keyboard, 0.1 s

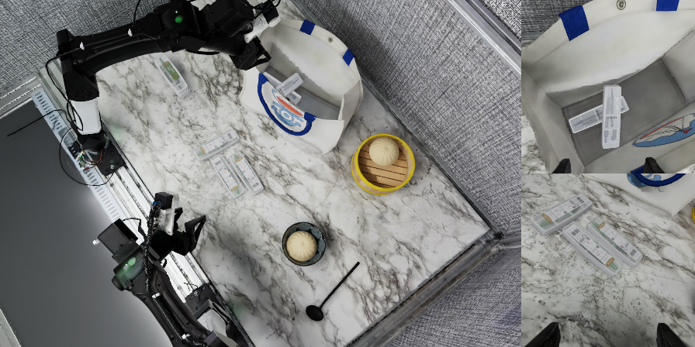R -170 1001 161, 49 56 67, 87 -33 -36, 63. L 0 891 542, 61 75 25, 47 -10 -88, 49. Camera 1167, 0 97 26, 100 0 0

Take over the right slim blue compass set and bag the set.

L> a9 r3 s2 l1
